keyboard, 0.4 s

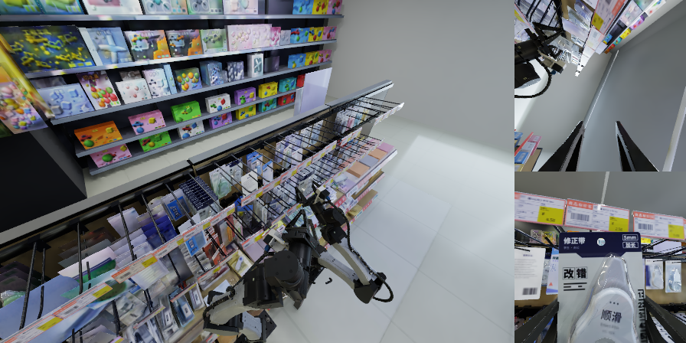R 217 609 627, -47 -54 70, 85 -5 53, 89. L 136 444 322, 31 -12 94, -54 -84 7, 45. Camera 1082, 0 64 77, 100 0 0

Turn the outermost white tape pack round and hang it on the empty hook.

R> a23 r2 w23 k1 x41
